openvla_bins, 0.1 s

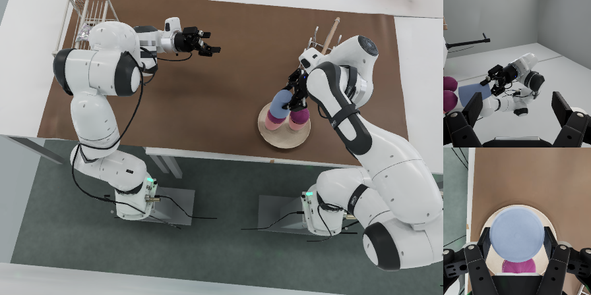R 224 -172 1045, -44 26 86, 4 -95 31, 65. L -23 -383 1078, 87 18 -46, -40 -29 -87, 87. Camera 1193, 1 -31 -95

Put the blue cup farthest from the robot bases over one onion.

128 130 133 128 127 129 73 128 128 128 128 128 128 255
